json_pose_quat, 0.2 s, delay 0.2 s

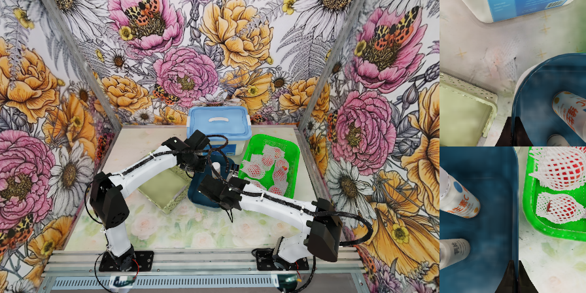R 225 -101 159, 60 -10 -80, -24 -97 -6, 3. L 336 34 162, 35 -14 -93, -23 -97 6, 4. Camera -142 -55 879, 64 -1 -77, -1 -100 1
{"right": {"position": [0.225, -0.101, 0.159], "rotation": [0.013, 0.940, -0.125, 0.318], "gripper": 0.003}, "left": {"position": [0.336, 0.034, 0.162], "rotation": [0.052, 0.975, -0.107, 0.186], "gripper": 0.004}}

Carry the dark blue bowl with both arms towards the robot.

{"right": {"position": [0.159, -0.090, 0.147], "rotation": [0.016, 0.935, -0.167, 0.312], "gripper": 0.000}, "left": {"position": [0.280, 0.041, 0.153], "rotation": [0.061, 0.970, -0.144, 0.185], "gripper": 0.000}}
